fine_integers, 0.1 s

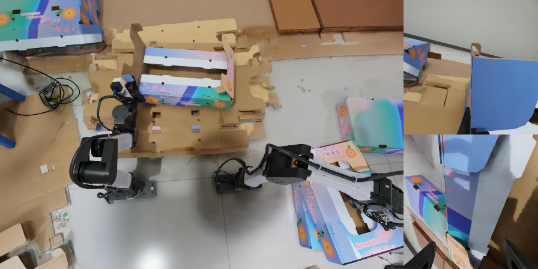R -97 -636 216, 19 -54 -82, -23 79 -57, 80. L 404 182 239, 98 -10 16, -13 -96 25, 3. Camera -151 -29 1017, 36 -6 -93, -8 -100 3
-9717,-63647,21648,-4302,28642,-8978,7968,40358,18164,23865,18754,1539,21676,302

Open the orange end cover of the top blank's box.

-7796,-63147,23846,-7959,26920,-9854,8061,40633,18161,23791,19019,1614,21519,0
